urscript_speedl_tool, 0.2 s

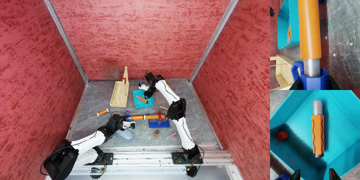R 105 779 576, -23 97 10, 58 5 82, 42. L -70 809 373, 46 58 67, 0 76 -65, 37. Camera 888, 0 77 64, 100 0 0

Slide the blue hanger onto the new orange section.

speedl(in_tool([0.000, 0.000, 0.000, 0.00, 0.00, 0.00]), a=5) # right
rq_move(139) # right
speedl(in_tool([0.019, 0.003, 0.010, 0.00, 0.00, 0.00]), a=5) # left
rq_move(255) # left
